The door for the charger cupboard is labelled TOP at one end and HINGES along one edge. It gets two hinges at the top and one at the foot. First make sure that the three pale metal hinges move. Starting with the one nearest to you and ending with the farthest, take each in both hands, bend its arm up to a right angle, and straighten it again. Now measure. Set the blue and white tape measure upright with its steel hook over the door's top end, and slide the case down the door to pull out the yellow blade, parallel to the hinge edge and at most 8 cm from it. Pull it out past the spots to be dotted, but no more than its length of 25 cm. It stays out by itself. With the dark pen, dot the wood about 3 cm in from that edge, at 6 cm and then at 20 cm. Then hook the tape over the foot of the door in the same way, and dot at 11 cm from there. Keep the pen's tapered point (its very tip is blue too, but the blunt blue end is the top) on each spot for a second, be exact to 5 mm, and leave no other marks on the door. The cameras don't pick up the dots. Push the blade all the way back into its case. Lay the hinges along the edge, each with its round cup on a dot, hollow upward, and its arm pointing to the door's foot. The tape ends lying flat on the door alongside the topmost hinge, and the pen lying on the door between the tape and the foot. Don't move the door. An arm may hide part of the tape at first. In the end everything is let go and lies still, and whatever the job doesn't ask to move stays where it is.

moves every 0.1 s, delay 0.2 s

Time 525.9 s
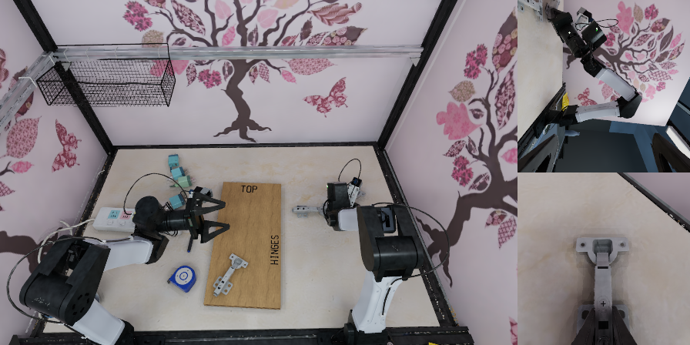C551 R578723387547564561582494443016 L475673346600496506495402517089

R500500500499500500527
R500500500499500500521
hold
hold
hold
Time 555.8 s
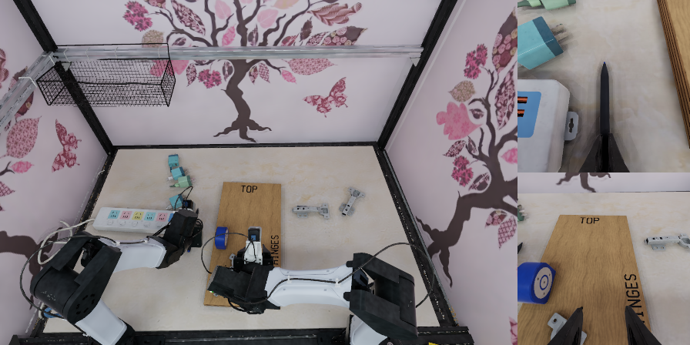C551 R494699337505548587600499495042 L441726365503572569600501495008

hold
hold
hold
R497500500500501500510 L500496500
R494499500500501500510 L500491500
R479499498500501500515 L500473499
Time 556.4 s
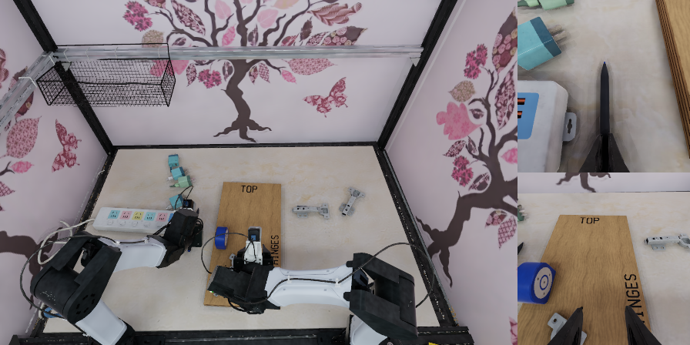C551 R494699337505548587600499495046 L441726366503573568600501494008

R465497496500502500510 L500455499
R448500491500503500506 L500447500
R442502488500504499500 L499449501
R450506486501505498500 L499471500498499498493
R462508486502505497500 L501487500495499497493
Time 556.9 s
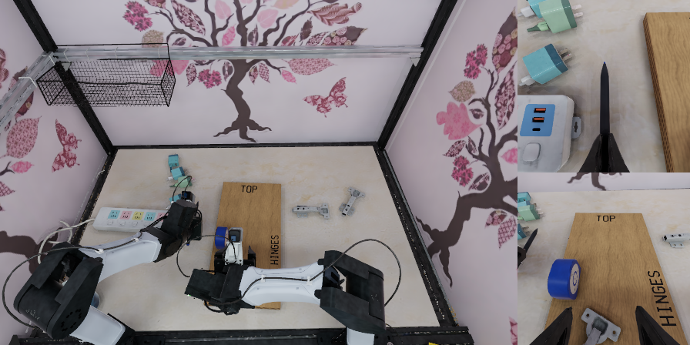C551 R475699335504550587600501495061 L443711367505572569600499494008

R484508494502505497500 L509490509490496489493
R497507501502504496500 L516488519486494482493
R507507512502504496500 L523487527480490475493
R507508520503503497500 L526489525475488471493
R506508524503502498500 L526491519471486469493
